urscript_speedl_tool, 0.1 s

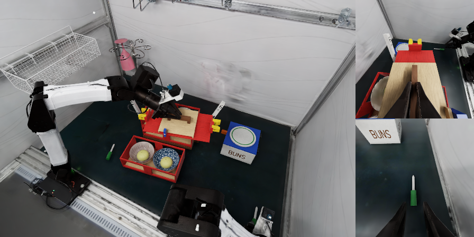R 277 757 183, 35 64 68, 90 -3 -44, 36. L 1 541 519, 84 52 -16, -21 4 -98, 12. Camera 817, 0 73 68, 100 0 0

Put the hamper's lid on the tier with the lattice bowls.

speedl(in_tool([0.000, 0.000, 0.000, 0.00, 0.00, 0.00]), a=5) # right
rq_move(155) # right
speedl(in_tool([-0.029, -0.086, -0.070, 0.00, 0.00, 0.00]), a=5) # left
rq_move(255) # left
